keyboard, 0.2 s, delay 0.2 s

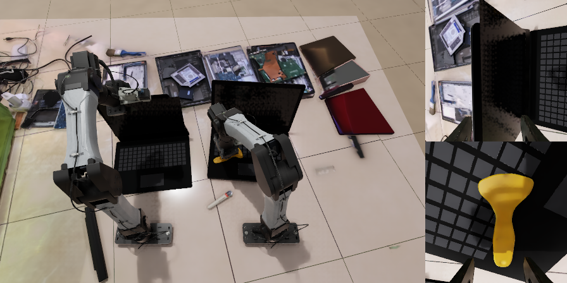R 45 843 396, 0 100 0, 35 1 -94, 49. L -278 621 480, 30 85 44, 10 43 -90, 51. Camera 904, -1 88 47, 100 1 0

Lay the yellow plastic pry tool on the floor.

R> d1 f6 L> x1
